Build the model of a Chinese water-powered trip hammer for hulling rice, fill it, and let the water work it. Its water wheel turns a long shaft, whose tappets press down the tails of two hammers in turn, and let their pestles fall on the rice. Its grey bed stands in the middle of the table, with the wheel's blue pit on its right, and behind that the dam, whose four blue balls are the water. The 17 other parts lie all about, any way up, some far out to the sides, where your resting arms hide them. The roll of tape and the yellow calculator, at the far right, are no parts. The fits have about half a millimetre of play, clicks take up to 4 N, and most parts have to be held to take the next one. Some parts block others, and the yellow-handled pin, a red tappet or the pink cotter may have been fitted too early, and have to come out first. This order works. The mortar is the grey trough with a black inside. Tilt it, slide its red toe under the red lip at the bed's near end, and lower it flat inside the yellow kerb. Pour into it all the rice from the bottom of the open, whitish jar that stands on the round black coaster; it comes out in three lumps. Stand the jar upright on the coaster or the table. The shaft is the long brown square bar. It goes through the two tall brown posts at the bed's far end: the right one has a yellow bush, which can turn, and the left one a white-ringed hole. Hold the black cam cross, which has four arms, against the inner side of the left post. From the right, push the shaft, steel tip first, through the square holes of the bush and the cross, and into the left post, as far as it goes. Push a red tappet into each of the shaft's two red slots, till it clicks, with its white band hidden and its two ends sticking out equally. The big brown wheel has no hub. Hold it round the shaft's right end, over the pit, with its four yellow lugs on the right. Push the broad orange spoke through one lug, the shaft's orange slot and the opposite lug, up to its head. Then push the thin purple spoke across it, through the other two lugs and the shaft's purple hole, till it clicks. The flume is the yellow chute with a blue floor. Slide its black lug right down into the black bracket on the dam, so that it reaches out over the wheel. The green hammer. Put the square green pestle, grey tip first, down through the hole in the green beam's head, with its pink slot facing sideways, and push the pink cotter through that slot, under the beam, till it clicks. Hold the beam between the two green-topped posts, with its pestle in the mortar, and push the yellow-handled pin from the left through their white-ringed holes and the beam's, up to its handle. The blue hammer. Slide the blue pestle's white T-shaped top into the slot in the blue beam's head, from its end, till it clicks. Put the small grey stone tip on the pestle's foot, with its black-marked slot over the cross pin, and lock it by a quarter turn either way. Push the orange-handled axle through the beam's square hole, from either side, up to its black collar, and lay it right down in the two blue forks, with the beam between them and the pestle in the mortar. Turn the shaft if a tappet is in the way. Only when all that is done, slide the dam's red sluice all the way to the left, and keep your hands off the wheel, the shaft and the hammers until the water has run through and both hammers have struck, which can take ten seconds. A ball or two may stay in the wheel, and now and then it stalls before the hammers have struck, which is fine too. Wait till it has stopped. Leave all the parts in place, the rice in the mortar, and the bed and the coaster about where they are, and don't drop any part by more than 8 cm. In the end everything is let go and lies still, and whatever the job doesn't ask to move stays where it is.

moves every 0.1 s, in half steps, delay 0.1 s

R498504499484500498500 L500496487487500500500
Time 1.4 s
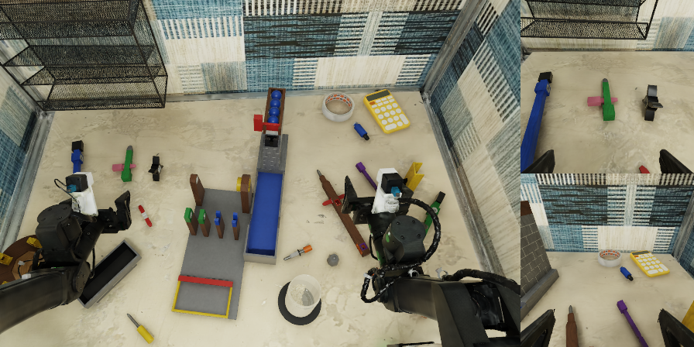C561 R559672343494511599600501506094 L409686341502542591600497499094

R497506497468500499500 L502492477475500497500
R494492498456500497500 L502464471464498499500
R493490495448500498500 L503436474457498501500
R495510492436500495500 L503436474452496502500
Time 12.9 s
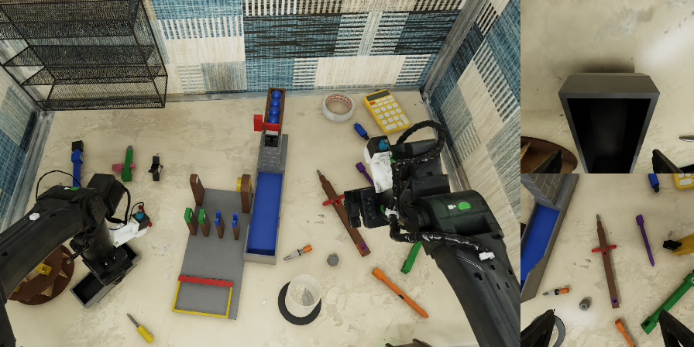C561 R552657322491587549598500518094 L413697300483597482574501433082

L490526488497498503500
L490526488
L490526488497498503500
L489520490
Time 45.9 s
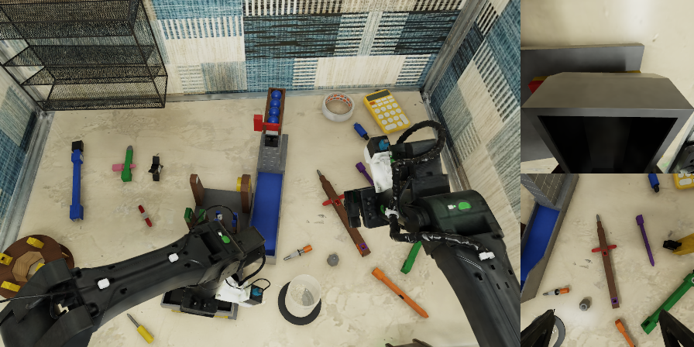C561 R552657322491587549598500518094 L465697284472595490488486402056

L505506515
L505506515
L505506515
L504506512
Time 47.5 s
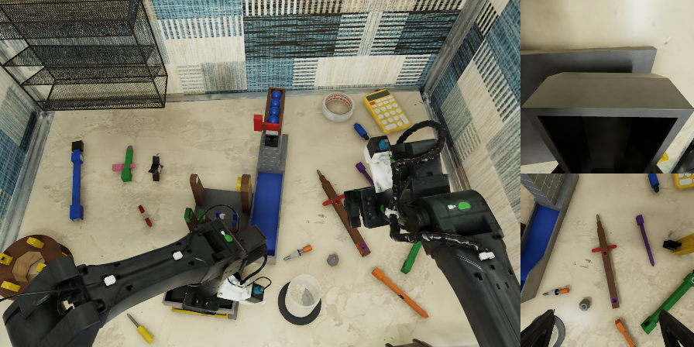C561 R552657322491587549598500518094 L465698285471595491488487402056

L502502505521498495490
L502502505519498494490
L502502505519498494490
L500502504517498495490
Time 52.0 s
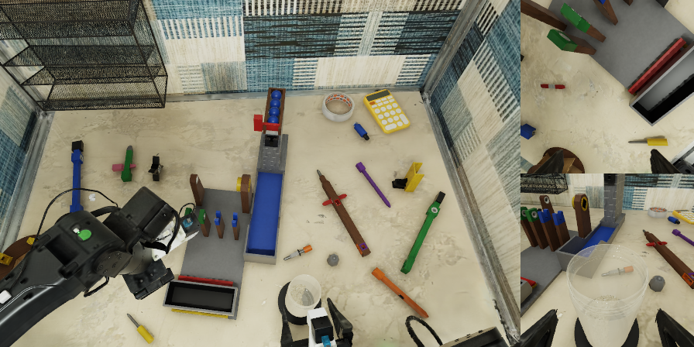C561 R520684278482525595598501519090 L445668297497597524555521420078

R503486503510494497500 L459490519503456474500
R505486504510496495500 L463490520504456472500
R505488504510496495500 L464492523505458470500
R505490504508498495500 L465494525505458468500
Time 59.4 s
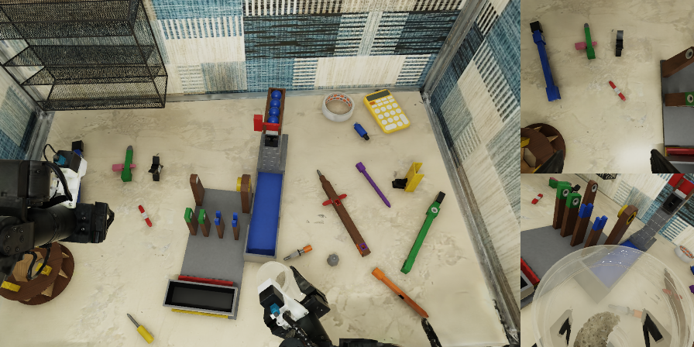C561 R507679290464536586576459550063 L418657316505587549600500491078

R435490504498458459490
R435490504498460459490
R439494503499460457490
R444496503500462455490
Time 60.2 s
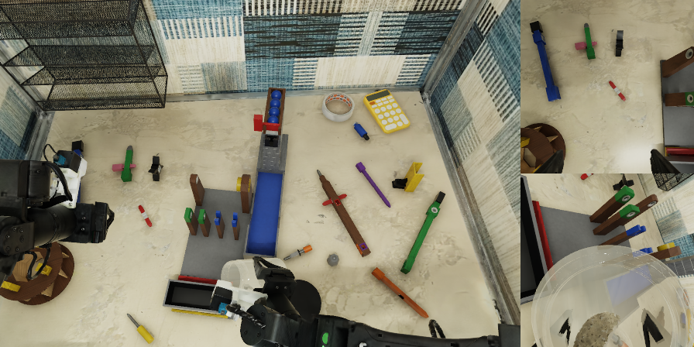C561 R493680293460554574533433567063 L418657316505587549600500491078

R499510502514492445490
R501508503517496449490
R501504503517500453490
R499504504518500458490
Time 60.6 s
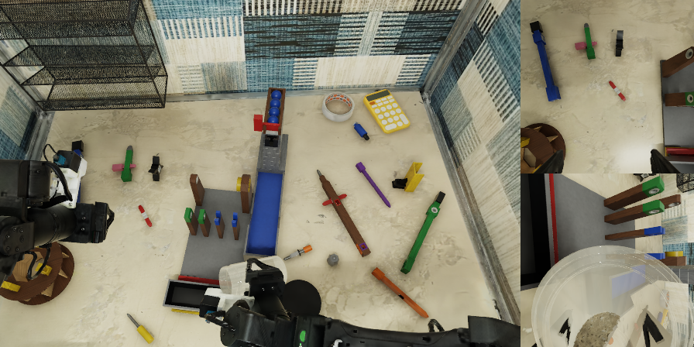C561 R493683293472559575511424564063 L418657316505587549600500491078

R499502504520500458490
R497504503519502460490
R495502502518502462490
R497498503515502471490
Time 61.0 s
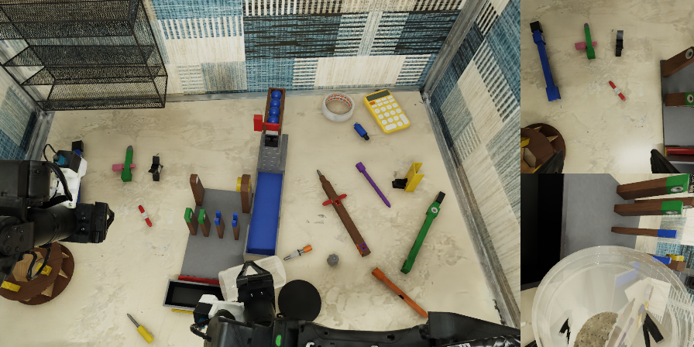C561 R492686293484558580494419558063 L418657316505587549600500491078

R497496503511500476490
R493496502509500482490
R487500500509498482490
R487500500507498486490
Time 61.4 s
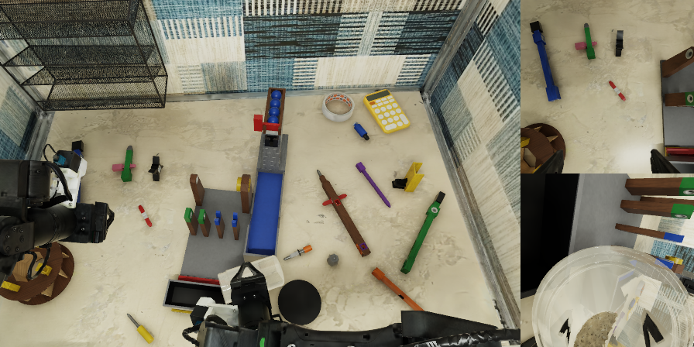C561 R492687293490557582485418555063 L418657316505587549600500491078

R492496499506500489490
R495490502505500493490
R493488502504500495490
R496490500
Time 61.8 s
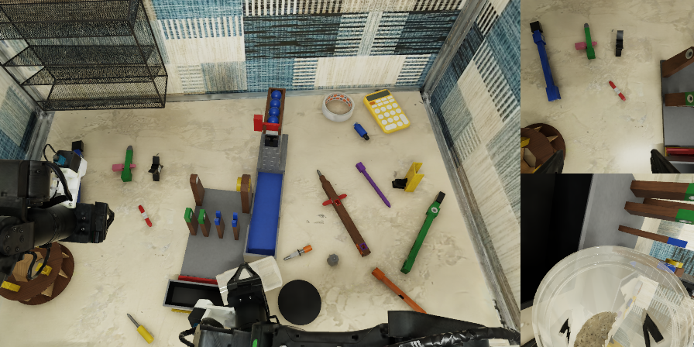C561 R491688293491556582482418554063 L418657316505587549600500491078

R496490500
R496492500
hold
hold
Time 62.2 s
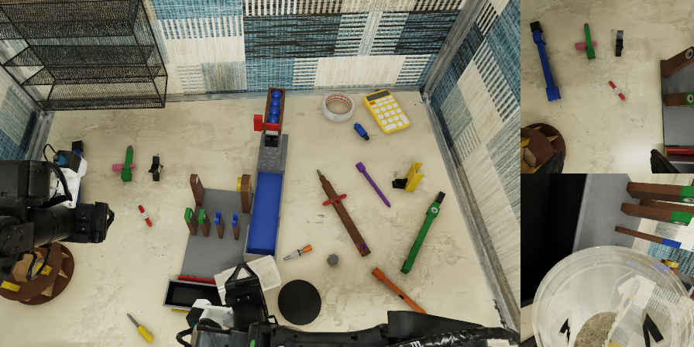C561 R490687293492555583481417553063 L418657316505587549600500491078

hold
R503498499503500491490
R504494500507500481490
R504490500508500477490
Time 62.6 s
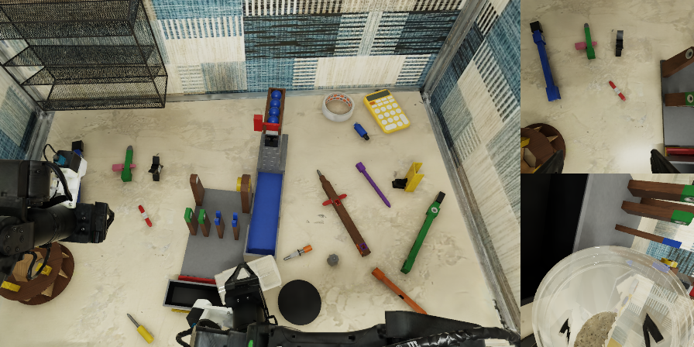C561 R490687293494554584479417552063 L418657316505587549600500491078

R504488500508502477490
R506488500508502477490
R507488498508502477490
R509490499508502477490
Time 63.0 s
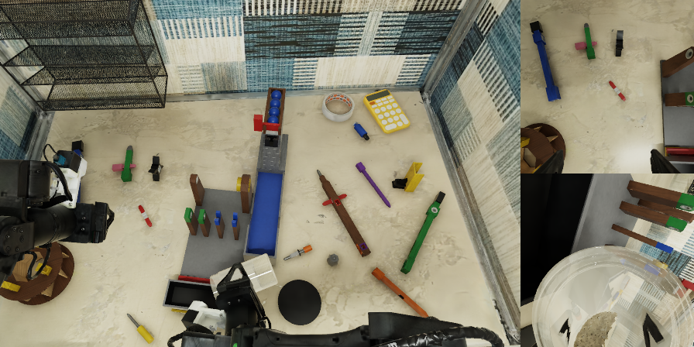C561 R489685293498551586470418548063 L418657316505587549600500491078

R509490499509502476490
R507488498509502476490
R509486499509502476490
R509486499509504476490
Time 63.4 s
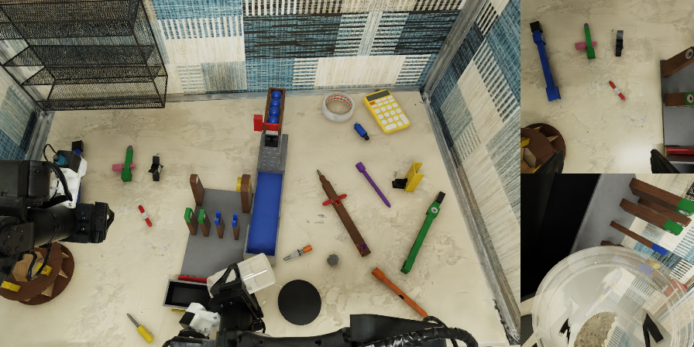C561 R488684292503548588461420545063 L418657316505587549600500491078

R511484500509504476490
R511484500510502474490
R513484499508502473490
R513482499508502473490
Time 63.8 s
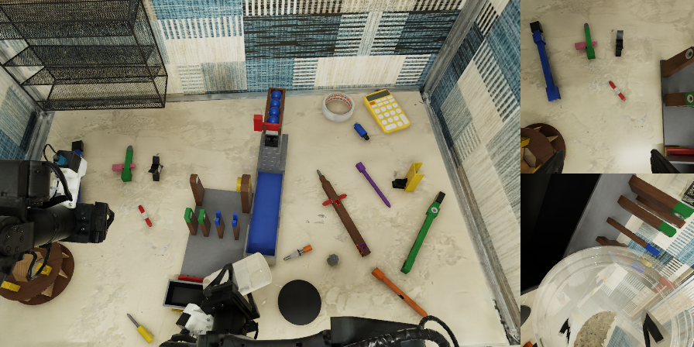C561 R486682292508544590453422542063 L418657316505587549600500491078

R511482498508502473490
R511482498510502472490
R511482498509502471490
R511482498509502469490
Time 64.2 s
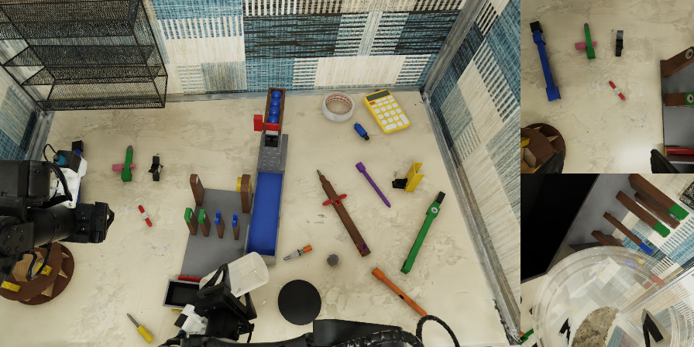C561 R485679291513539591446426540063 L418657316505587549600500491078

R511480498509502469490
R511478498509502469490
R512478496509500469490
R510484497508500473490
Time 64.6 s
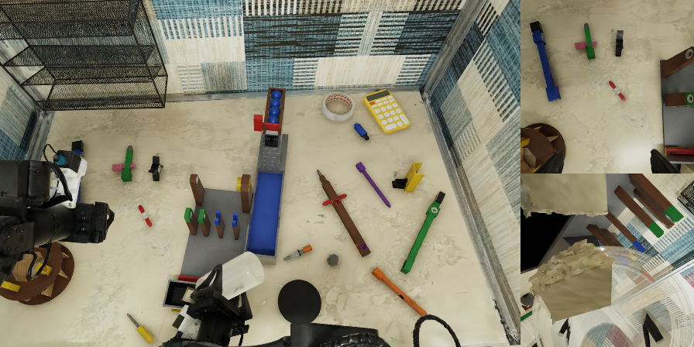C561 R483677291517534593438430537063 L418657316505587549600500491078

R508490496506500477490
R507494498505502481490
R511496498502502484490
R515496499500502487490
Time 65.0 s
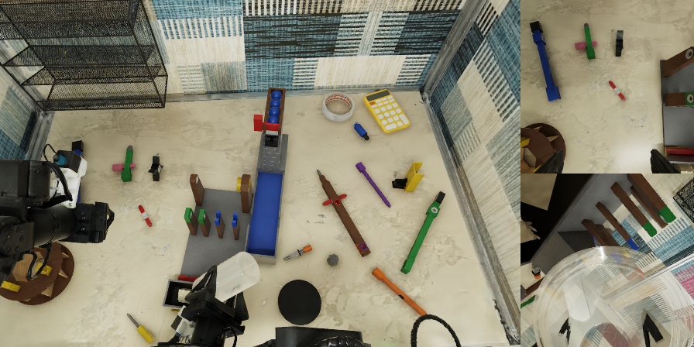C561 R481676291518529594434433534063 L418657316505587549600500491078

R517498500500502489490
R517498500500502489490
R515498499499502491490
R515500499499502491490
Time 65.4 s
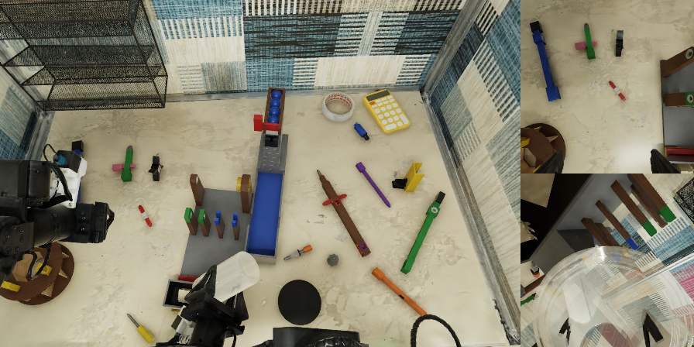C561 R482675291519529594433434534063 L418657316505587549600500491078

R513500499499502491490
R511502500500502494490
R509504499
R504506500
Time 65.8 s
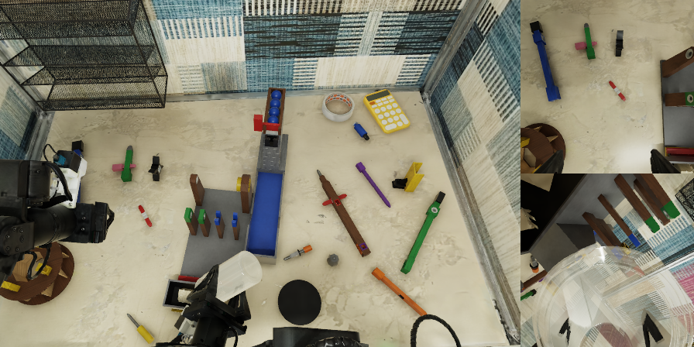C561 R483675291520528594431436534063 L418657316505587549600500491078

R504506500
R503504499
R503504499
R503504499
R502504501
hold
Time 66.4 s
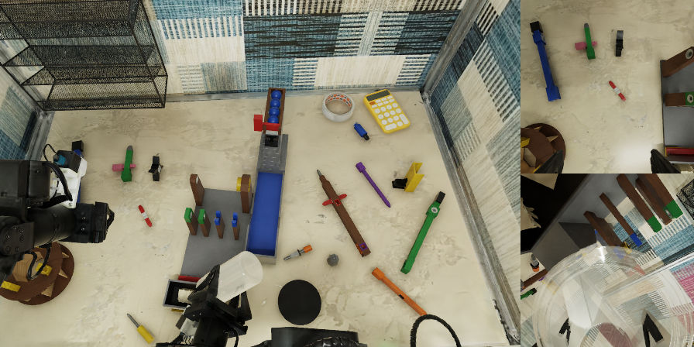C561 R483675291521528594431436534063 L418657316505587549600500491078

hold
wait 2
R499506502492500516490
R498510506486500531490
R502504507483500547490
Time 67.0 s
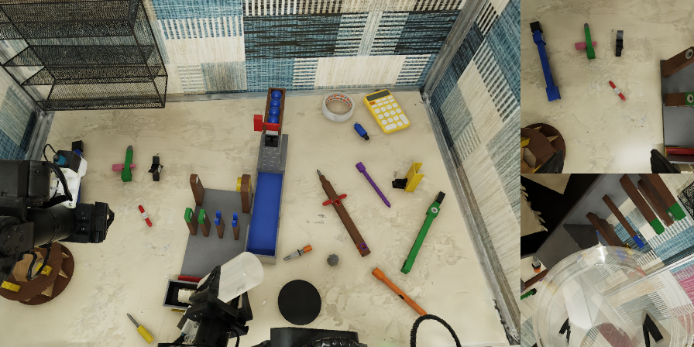C561 R484677290520529594430437534063 L418657316505587549600500491078

R497484508481500563490
R497474514481500570490
R496474516483500570490
R502474524487502570490
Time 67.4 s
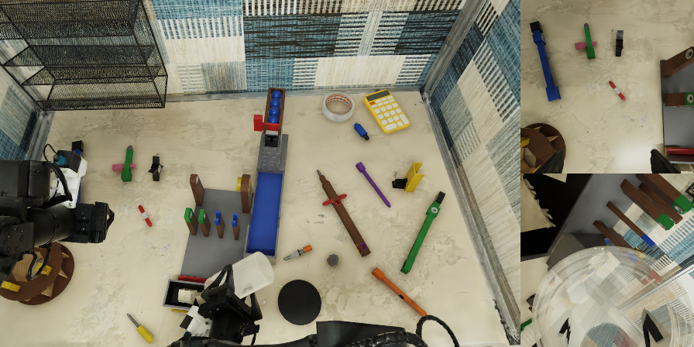C561 R488677291513540591445427540063 L418657316505587549600500491078

R507470533489504571490
R514460543494506573490
R517450553498506574490
R518446556500506575490
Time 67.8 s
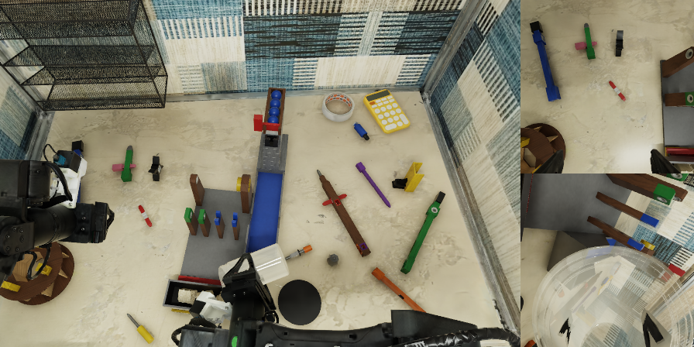C561 R496675296505548588467418547063 L418657316505587549600500491078

R521444559503506573490
R521440559503506573490
R519438558505506574490
R519436558506506575490
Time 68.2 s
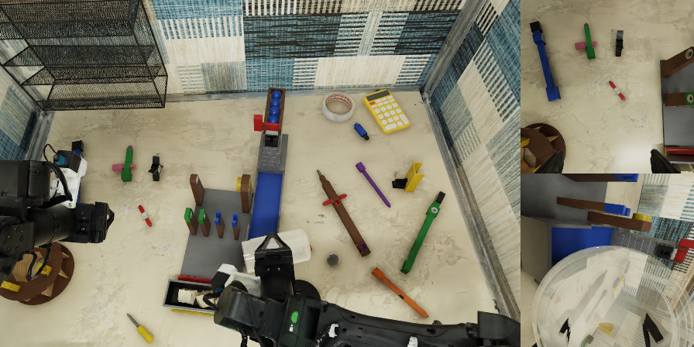C561 R506672305499550587494413549063 L418657316505587549600500491078

R519434558506504575490
R520432561508502576490
R518426562510500576490
R514426567515500576490
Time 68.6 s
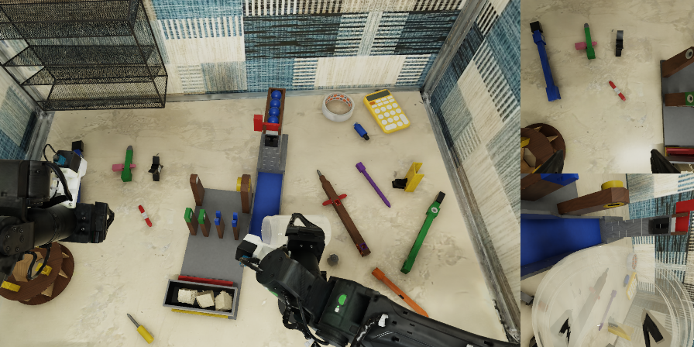C561 R516668314494550586522416550063 L418657316505587549600500491078

R512424573517502575490
R496430556518498560490
R490436562522498557490
R488442572523500558490
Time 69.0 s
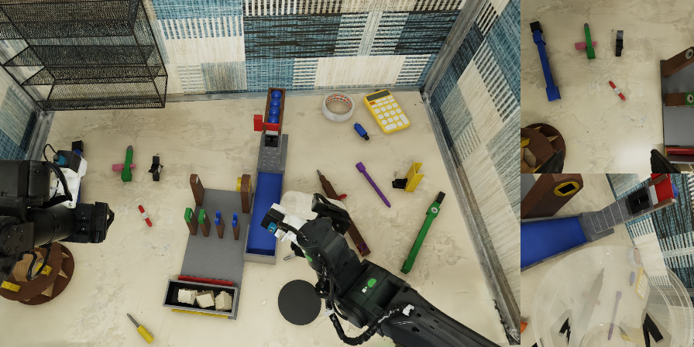C561 R524666323490549587544424548063 L418657316505587549600500491078

R494448581522502555490
R493456589522502555490
R485454593524500556490
R483452598528502557490
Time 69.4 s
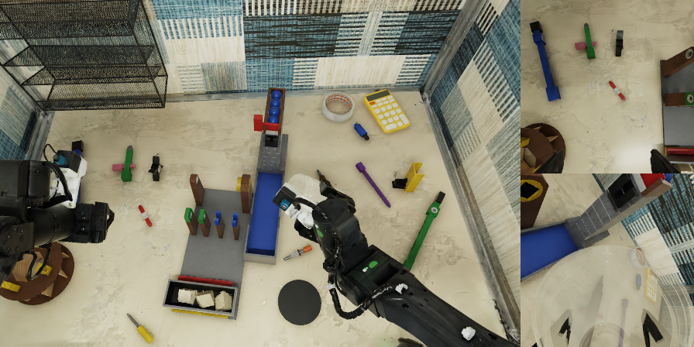C561 R527670333487548587558433546063 L418657316505587549600500491078

R478440577529500549490
R478428583533500549490
R480420595534500551490
R489426611534504553490
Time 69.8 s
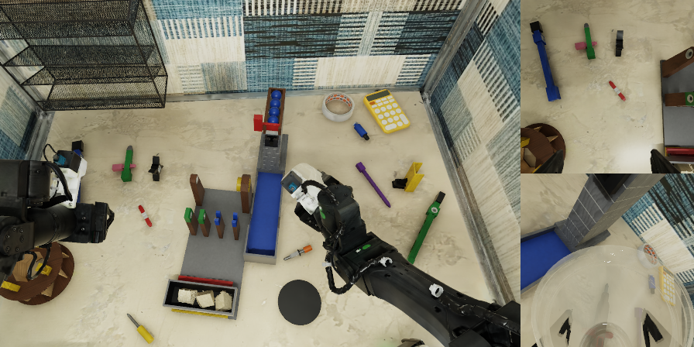C561 R528676343485548586569442544063 L418657316505587549600500491078

R486422591533502544490
R484420590535502545490
R484420596536502547490
R491430612533504549490
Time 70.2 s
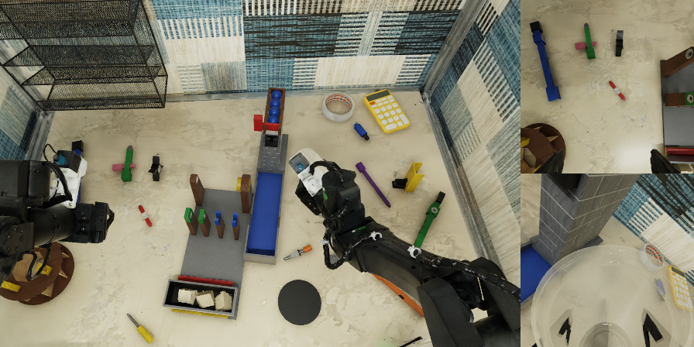C561 R530680354483545587579453540063 L418657316505587549600500491078

R493428589532504542490
R491426588532502542490
R491426593533504544490
R498434610532506546490
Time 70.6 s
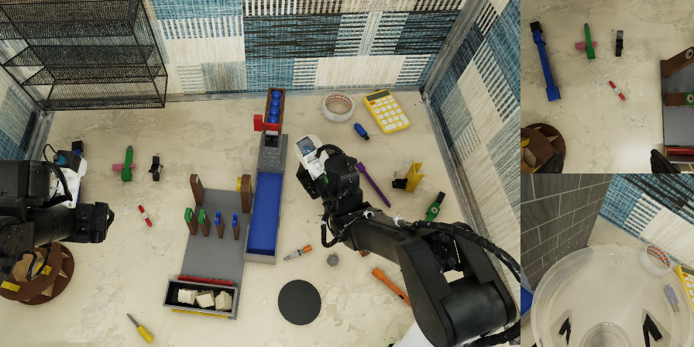C561 R531683365482543589587464535063 L418657316505587549600500491078

R498434587530504539490
R496434586530504539490
R496432592532504542490
R498436610532506546490
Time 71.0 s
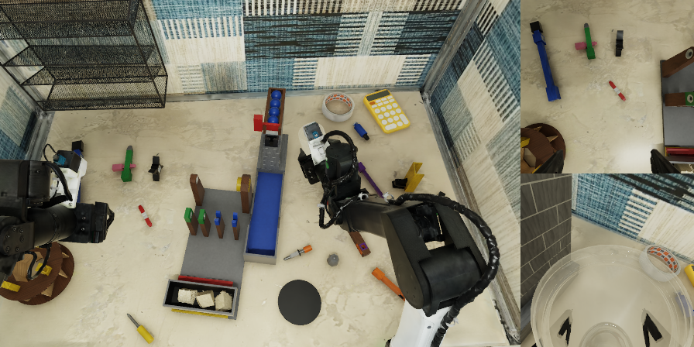C561 R532687376482540590593476529063 L418657316505587549600500491078

R500436587530504539490
R500438581530502535490
R499434578531502531490
R500438581530502528490
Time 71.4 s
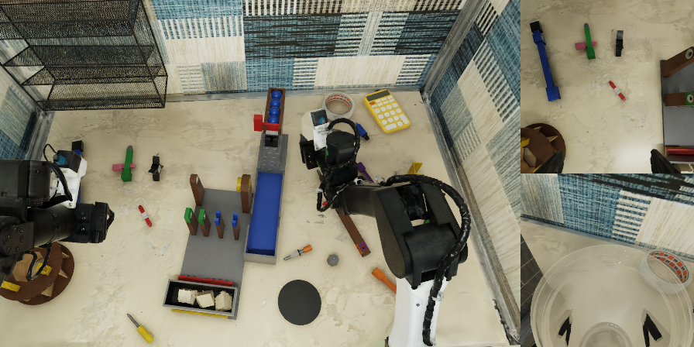C561 R533689387481536591596489524063 L418657316505587549600500491078

R503444572529502526490
R503444556526500522490
R500454540523498517490
R500460530521498512490
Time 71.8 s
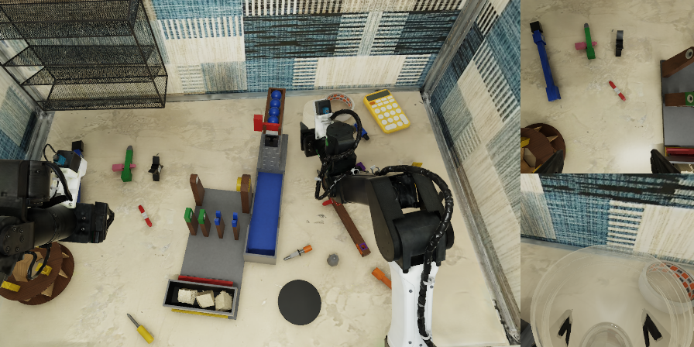C561 R534690396481531593598497521063 L418657316505587549600500491078

R498466523520498510490
R499472521518498509490
R499478521516498508490
R499482519515498506490
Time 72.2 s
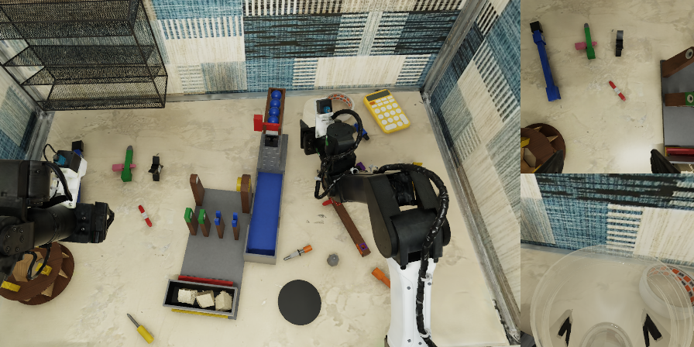C561 R534690397481528594598498520063 L418657316505587549600500491078

R500488517515498506490
R501490513512498507490
R500488513511498506490
R500488511507498505490
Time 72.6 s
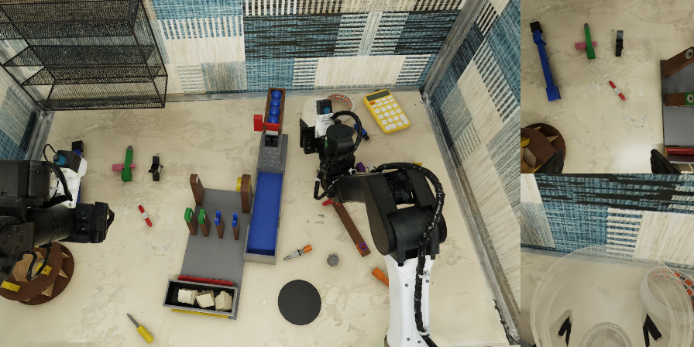C561 R534690398481525595598499520063 L418657316505587549600500491078

R500488511507498505490
R500488511507498505490
R500488511507498505490
R501488509508498503490
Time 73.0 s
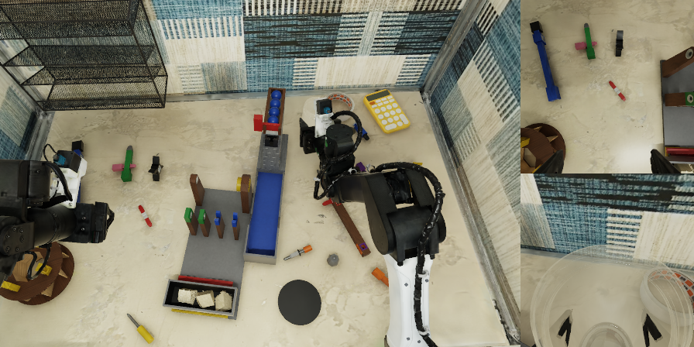C561 R534690399481524595598499520063 L418657316505587549600500491078

R502488505506498502490
R501488503
R499488502
R499490502
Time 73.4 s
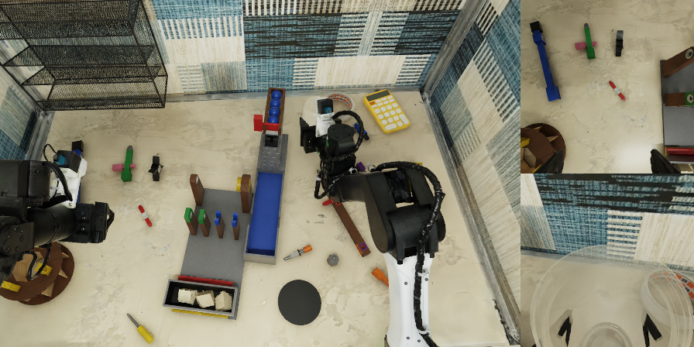C561 R534690399479523595598500521063 L418657316505587549600500491078

R499490502
R499490502
R499490502
R499490502
R499490502
R499490502
R499490502
R499490502
R499492502
R499490502
R499492502
R499492502
R499494502
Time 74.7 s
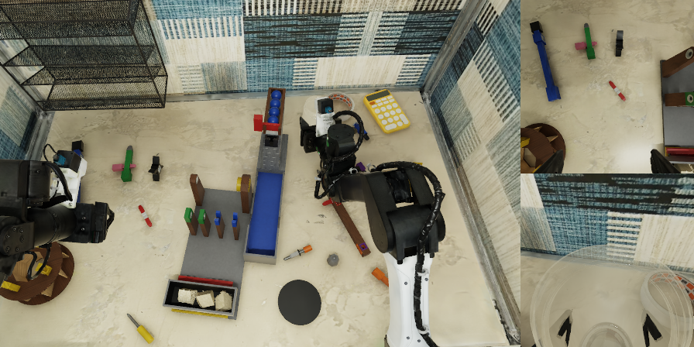C561 R534690399479522595598500521063 L418657316505587549600500491078

R499496502
R499496502
R499500502
R499504502
R500512500
R500520500
